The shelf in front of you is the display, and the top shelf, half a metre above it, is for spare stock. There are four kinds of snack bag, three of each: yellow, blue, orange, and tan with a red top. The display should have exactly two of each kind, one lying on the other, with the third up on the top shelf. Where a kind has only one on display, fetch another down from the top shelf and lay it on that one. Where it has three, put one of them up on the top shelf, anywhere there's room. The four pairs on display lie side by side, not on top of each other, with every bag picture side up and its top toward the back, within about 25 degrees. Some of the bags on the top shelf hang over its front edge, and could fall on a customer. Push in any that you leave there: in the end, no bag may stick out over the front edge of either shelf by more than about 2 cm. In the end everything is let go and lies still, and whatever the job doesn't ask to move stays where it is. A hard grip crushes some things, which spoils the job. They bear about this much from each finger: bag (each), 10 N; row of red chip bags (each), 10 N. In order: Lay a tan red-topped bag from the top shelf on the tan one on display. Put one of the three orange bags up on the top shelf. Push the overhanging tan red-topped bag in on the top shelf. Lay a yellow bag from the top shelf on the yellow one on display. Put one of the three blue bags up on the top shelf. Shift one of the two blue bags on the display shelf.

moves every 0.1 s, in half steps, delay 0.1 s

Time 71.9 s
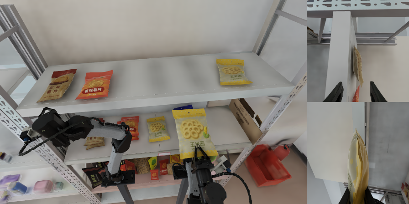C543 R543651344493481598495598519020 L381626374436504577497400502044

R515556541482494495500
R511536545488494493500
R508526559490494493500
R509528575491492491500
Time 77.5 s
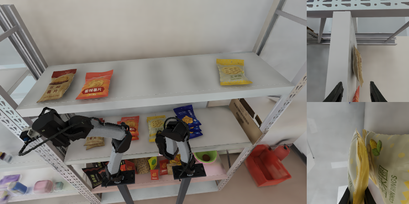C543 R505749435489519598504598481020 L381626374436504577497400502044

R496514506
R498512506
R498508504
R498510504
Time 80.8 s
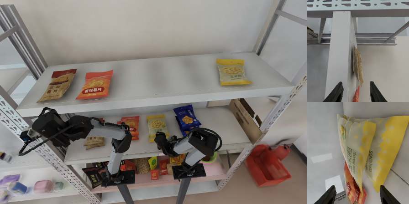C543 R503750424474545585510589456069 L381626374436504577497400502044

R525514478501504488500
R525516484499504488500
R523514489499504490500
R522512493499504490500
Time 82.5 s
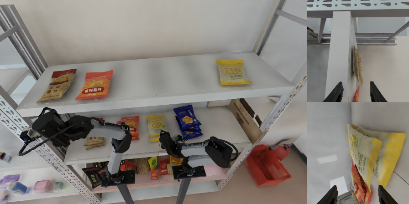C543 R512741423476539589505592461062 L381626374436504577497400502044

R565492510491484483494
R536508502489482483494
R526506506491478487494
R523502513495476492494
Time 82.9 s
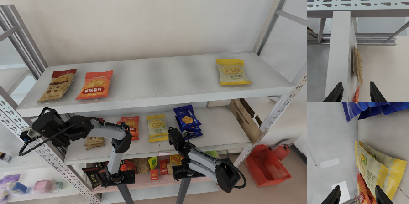C543 R525736426482539590505592461055 L381626374436504577497400502044

R546488529502484496494
R542484529506482498494
R536490526508476499494
R536490528512474501494
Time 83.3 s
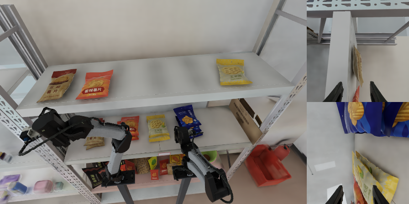C543 R538738430485543589508590457046 L381626374436504577497400502044

R540496527516474501495
R539494524520472501500
R515480519522472501500
R517470521526472498500
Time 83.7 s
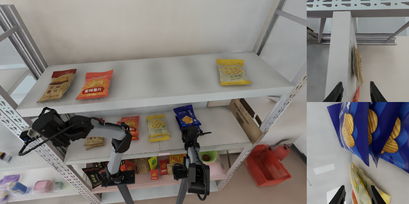C543 R551744433487546588506589455040 L381626374436504577497400502044

R529466522530472496500
R537472518528480496500
R537480514526480496500
R529472514528476494500
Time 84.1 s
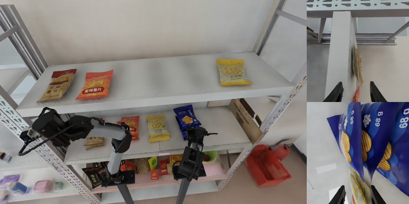C543 R560746434484543589505590457040 L381626374436504577497400502044

R537468514531480492500
R521464515529480492500
R517460517529480490500
R519454517531482488500
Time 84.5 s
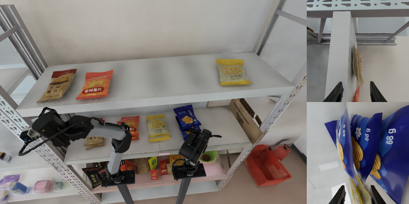C543 R565749434481540590504592460040 L381626374436504577497400502044

R525462516527486490500
R521464515525486490500
R517462515523486489500
R517464515521488489500
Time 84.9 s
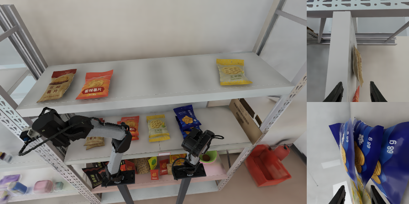C543 R569749434480536591504593464040 L381626374436504577497400502044

R517468513521488489500
R517472511519488491500
R515474511517488491500
R509468511517488491500
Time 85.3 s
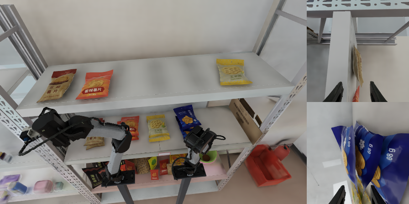C543 R572750435480534592505594466040 L381626374436504577497400502044

R505468510517490491500
R501472510514490493500
R501474510514490493500
R500476508512490495500
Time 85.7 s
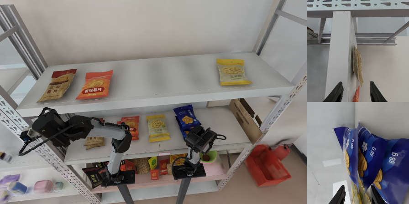C543 R573749435480532592507595468040 L381626374436504577497400502044

R500476508512490495500
R502476506510492495500
R502484506508494497500
R500492502
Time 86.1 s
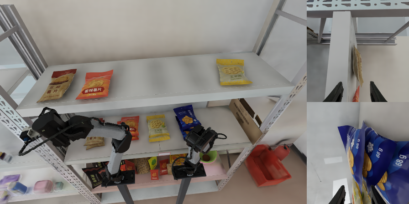C543 R573746436477529593510596473040 L381626374436504577497400502044

hold
hold
hold
hold
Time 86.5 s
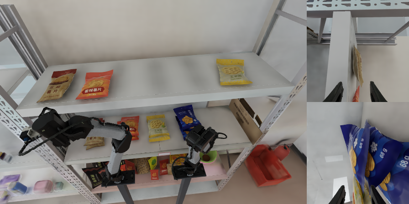C543 R572745436476527593511596474040 L381626374436504577497400502044

R497514524500508506500
R489528547501514512500
R486526567503514512500
R492504568508516506500
R508476559514516499500
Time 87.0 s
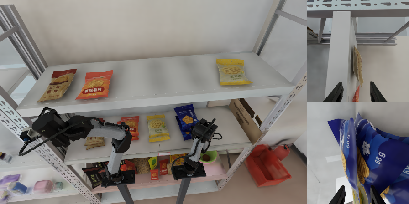C543 R568752442473528592505596472040 L381626374436504577497400502044

R513476553512516499500
R511488543506514500500
R504496534504512502500
R502498526502510504500
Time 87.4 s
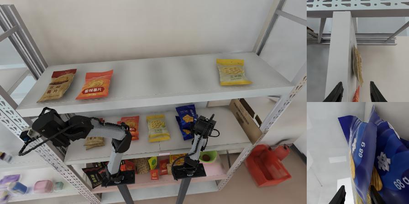C543 R568749450476523594506597478040 L381626374436504577497400502044

R503500520502510504500
R501500520502508504500
R501500520502508504500
R499500520502506504500
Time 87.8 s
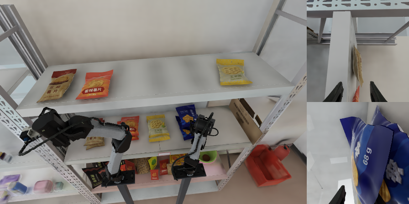C543 R568748453477521595506598479040 L381626374436504577497400502044

R501496512504506504500
R502494504508506504500
R502496500506506504495
R502498500504506504495
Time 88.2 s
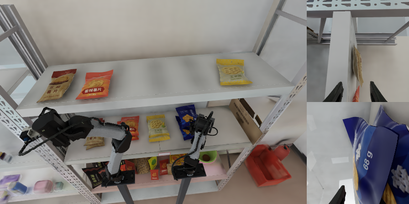C543 R568748456477519596505598482039 L381626374436504577497400502044

R502496498502506504494
R502500498500506504494
R500504498498506506494
R500506496498504504494
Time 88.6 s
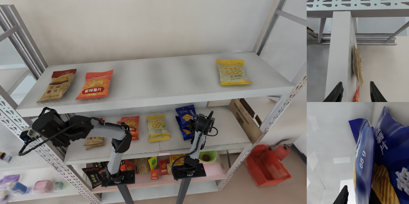C543 R568747456478516596505599484031 L381626374436504577497400502044

R498508496498502504494
R498506498498502502494
R498504500498502502494
R498500500
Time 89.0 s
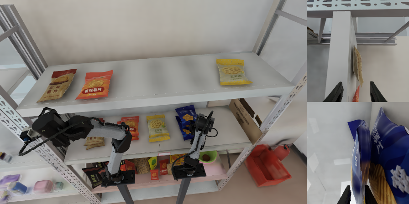C543 R568748456479517596503599484024 L381626374436504577497400502044

hold
hold
hold
hold
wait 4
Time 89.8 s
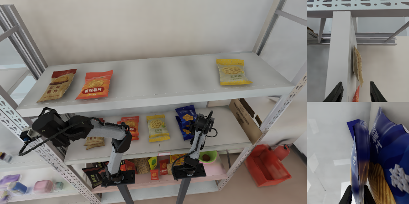C543 R568748456480517596502599483020 L381626374436504577497400502044

hold
hold
hold
R500500500500498498506
R500500500500498498506
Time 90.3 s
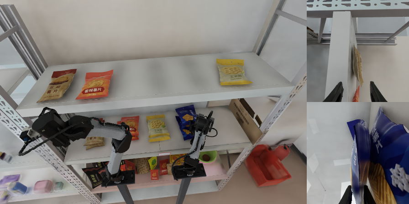C543 R568748456480517596502598483021 L381626374436504577497400502044

hold
hold
hold
hold
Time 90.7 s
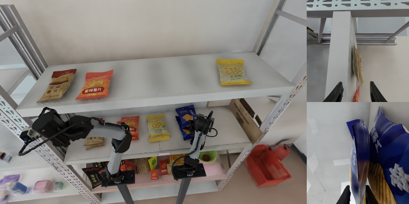C543 R568748455480518596502598482025 L381626374436504577497400502044

R502498500502500498492
R500498500502500500492
R500498502502500500495
hold
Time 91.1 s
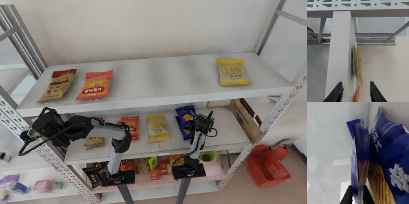C543 R568748455480518596503598482018 L381626374436504577497400502044

hold
hold
hold
hold
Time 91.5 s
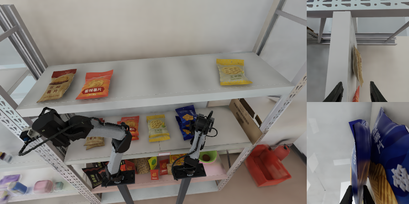C543 R568747456480517597503599484018 L381626374436504577497400502044

hold
R500504500
hold
hold
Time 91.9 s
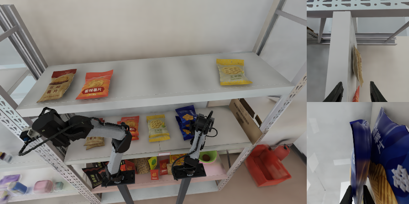C543 R568747456480517597503599484018 L381626374436504577497400502044

hold
R500502500498500502505
R500502500498500502505
hold
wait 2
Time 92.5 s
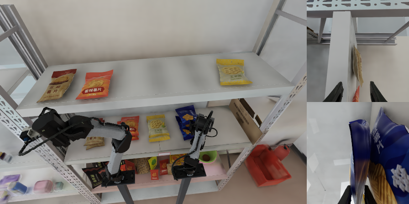C543 R568748456480517597503599483022 L381626374436504577497400502045

hold
R500498500500500500493
R500498500500500498493
hold
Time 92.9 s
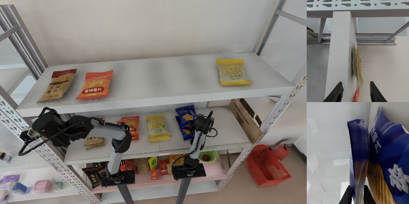C543 R568748456480518596502598482018 L381626374436504577497400502045

R502496500
R502494500
R500494500
R500494500
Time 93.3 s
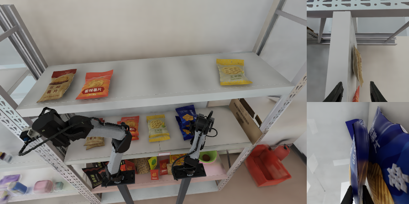C543 R568748455480518596502598482016 L381626374436504577497400502045

hold
hold
hold
hold
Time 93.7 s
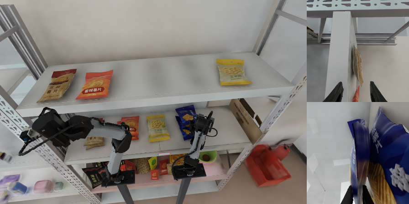C543 R568748456480518596502598482016 L381626374436504577497400502045

R500500500502500500505
R500500500502500500505
hold
hold
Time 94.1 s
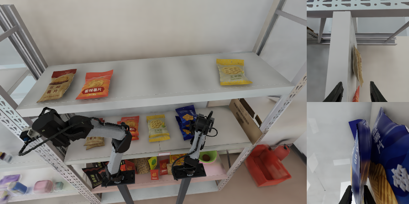C543 R568747456480517596503599483020 L381626374436504577497400502045

R498504500
R498506500
R498506500498500502493
R500506498498500502493
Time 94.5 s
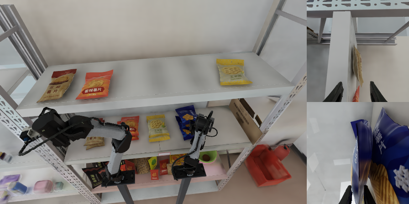C543 R568747456480516597504599484020 L381626374436504577497400502045

R500504498
hold
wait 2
R500478494504500504500
R503454490510500505500
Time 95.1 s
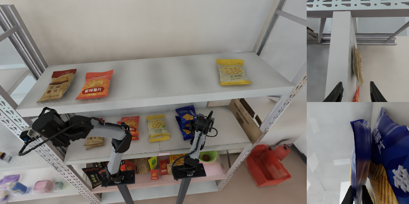C543 R568747456480517597503599484015 L381626374436504577497400502045

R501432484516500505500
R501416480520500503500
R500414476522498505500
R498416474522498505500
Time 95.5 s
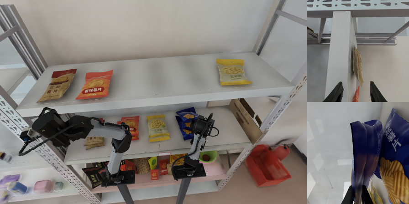C543 R569739453481510598501600490015 L381626374436504577497400502045

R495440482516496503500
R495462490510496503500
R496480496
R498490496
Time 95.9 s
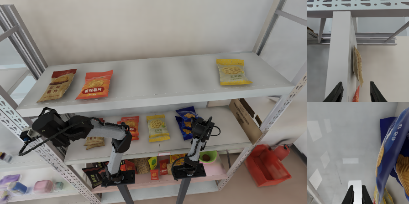C543 R568731451480503598499600497014 L381626374436504577497400502045

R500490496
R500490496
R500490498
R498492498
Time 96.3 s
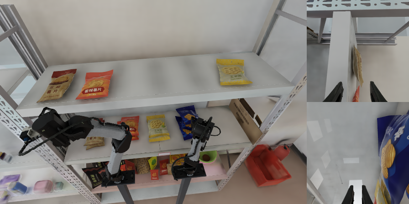C543 R568730451479502598499600498014 L381626374436504577497400502045

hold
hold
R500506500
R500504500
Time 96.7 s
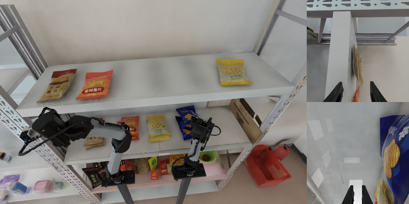C543 R568729451479501598499600499014 L381626374436504577497400502045

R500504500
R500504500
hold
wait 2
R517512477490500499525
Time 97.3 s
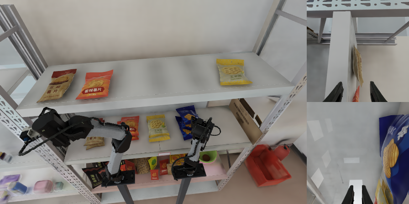C543 R568729451479501598499600498014 L381626374436504577497400502045

R533524454480500499525
R527520460482500497514
R514538469480494497500
R505560480478490501500
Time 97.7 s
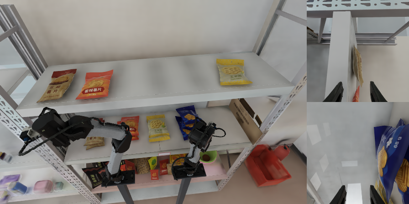C543 R574730445483506598500600494038 L381626374436504577497400502045

R515566481478494503500
R513548487484494499500
R506536498490494497500
R503526508494494496500
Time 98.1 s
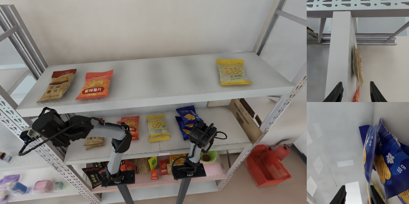C543 R576738442481516597496598483039 L381626374436504577497400502045

R505522514496496496500
R507514516498496494500
R509510517499498492500
R509508517500498492500
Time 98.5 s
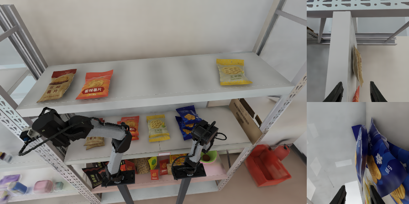C543 R576743442480520596495597478039 L381626374436504577497400502045

R509512517499498492500
R507512516498498494500
R507504514500498492500
R505500512500500492500
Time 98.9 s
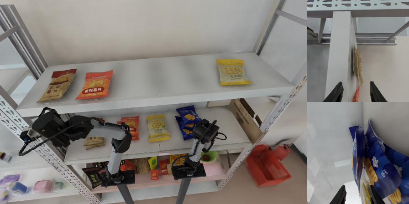C543 R577745443479522595495597477039 L381626374436504577497400502045

R505500510500500492500
R505500510500500492500
R505498510502500492500
R503498508502500494500
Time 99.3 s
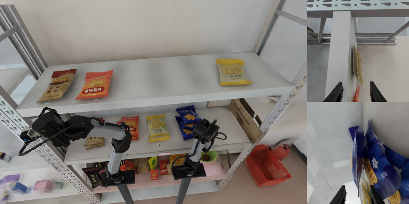C543 R577745444480522595496597477039 L381626374436504577497400502045

R502500506
R502498504
R502494502
R502496502
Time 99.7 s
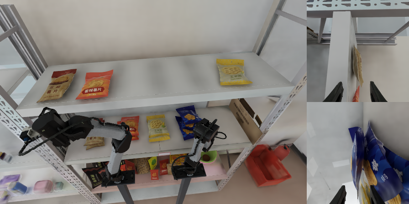C543 R578746445480523595498597476039 L381626374436504577497400502045

hold
hold
hold
hold
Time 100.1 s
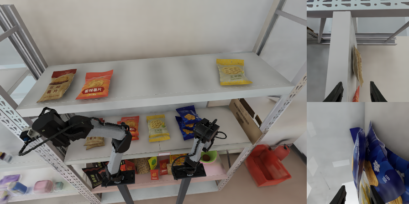C543 R578745445480522596499597477039 L381626374436504577497400502045

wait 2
R492506528
R487510551498500502500
R489510551
R497504548
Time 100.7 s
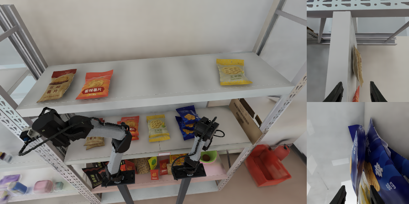C543 R575747450477523595500597477039 L381626374436504577497400502045

R503502540500508500500
R501504540500506502500
R502504532500506502500
R504506524500506504500
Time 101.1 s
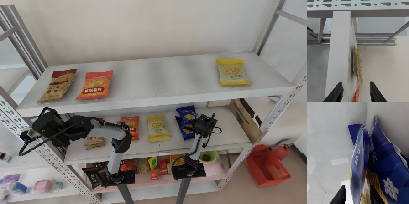C543 R574748457477523595501597477039 L381626374436504577497400502045

R501504520498506504500
R501504520
R501502518
R501506516
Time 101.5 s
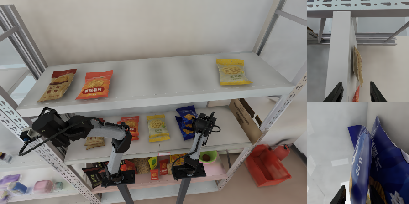C543 R573748460479523595501597477039 L381626374436504577497400502045

R499506514
R497506514
R499504510500502504495
R500502506500502504495
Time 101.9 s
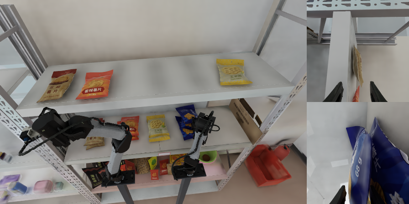C543 R573749462479523595500597476038 L381626374436504577497400502045

R500500502500500504494
R500498502500500502494
R500498502500500502494
R500498502500500502494
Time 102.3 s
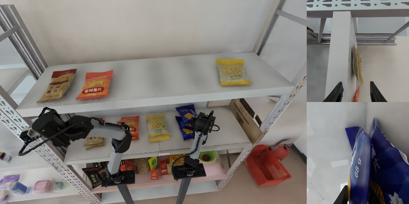C543 R573749463480523595500597476030 L381626374436504577497400502045

R500500500500500502494
R500500500500500502494
hold
hold
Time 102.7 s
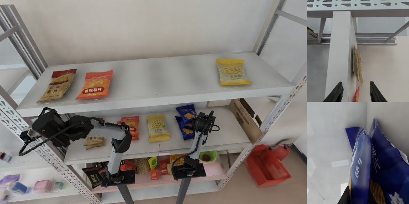C543 R573749463480523595499597476022 L381626374436504577497400502045

hold
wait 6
R500500500500500500505
R500500500500500500505
hold
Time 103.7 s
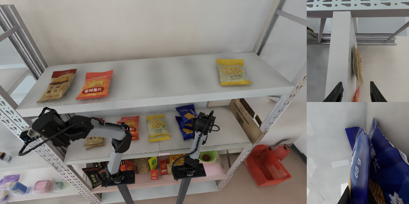C543 R573749463480523595499597476024 L381626374436504577497400502045

hold
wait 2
R500500500500500500493
R500500500500500500493
R500500500500500500495
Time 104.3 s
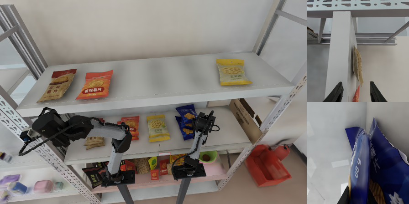C543 R573749463480523595499597476022 L381626374436504577497400502045

hold
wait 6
R500500500500500500505
R500500500500500500505
hold
